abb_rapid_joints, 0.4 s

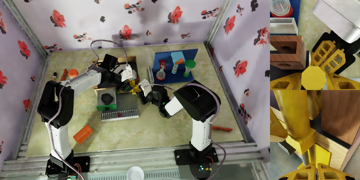R joints 30 111 32 58 -13 -5, 364 -52 46, 67 65 -35, 69 -72 -1, 0. L joints -30 115 84 -25 41 46, 369 -25 102, 4 -77 -64, -100 -5 0, 27. Camera -117 -19 841, 52 -2 -85, -7 -100 -2
T_ROB_R: MoveAbsJ [30.2,110.7,32.1,58.0,-13.1,-5.2], vmax, fine, tool0;
T_ROB_R: g_MoveTo 0.0;
T_ROB_L: MoveAbsJ [-30.3,115.5,83.7,-25.2,41.1,45.7], vmax, fine, tool0;
T_ROB_L: g_MoveTo 27.4;

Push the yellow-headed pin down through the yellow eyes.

T_ROB_R: MoveAbsJ [30.0,103.4,25.9,54.9,-10.5,-4.0], vmax, fine, tool0;
T_ROB_L: MoveAbsJ [-27.6,110.3,91.7,-43.2,41.9,48.6], vmax, fine, tool0;
T_ROB_L: g_MoveTo 28.3;
